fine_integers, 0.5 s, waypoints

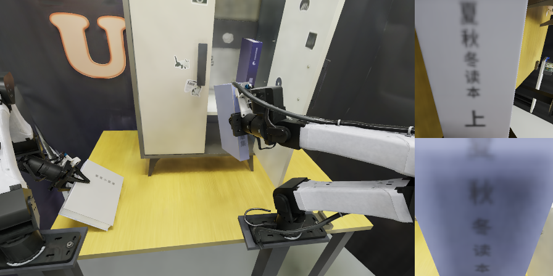R 275 -218 386, 93 14 -33, 19 -98 12, 35. L 307 318 105, 10 -75 -65, 3 -65 76, 36. Camera -320 -17 683, 84 -15 -52, -14 -99 7
27547,-21784,38579,-25251,-3472,-18102,3530,30709,31797,10461,22797,854,995,3552

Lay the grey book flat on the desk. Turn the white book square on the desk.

23926,-22431,37888,-26980,-2713,-15886,0,29714,31016,9808,20872,1039,1558,0
